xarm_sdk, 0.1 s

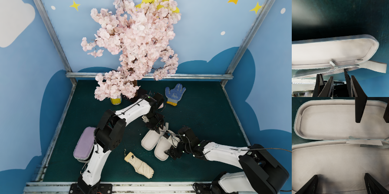R 222 -95 20, 33 52 -79, 84 -54 0, 79. L 301 -41 65, -21 -40 -89, 75 -65 11, 28. Camera -122 67 891, 63 -3 -78, -1 -100 3
right.set_servo_cartesian([222.3, -94.9, 19.7, 179.9, -37.7, 57.6])
right.set_gripper_position(741)
left.set_servo_cartesian([300.6, -41.4, 64.8, 172.7, 26.0, 46.0])
left.set_gripper_position(259)

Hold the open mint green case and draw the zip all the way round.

right.set_servo_cartesian([205.5, -110.2, 0.5, 182.3, -31.6, 55.3])
right.set_gripper_position(751)
left.set_servo_cartesian([288.9, -40.8, 45.3, 178.4, 27.3, 50.3])
left.set_gripper_position(267)
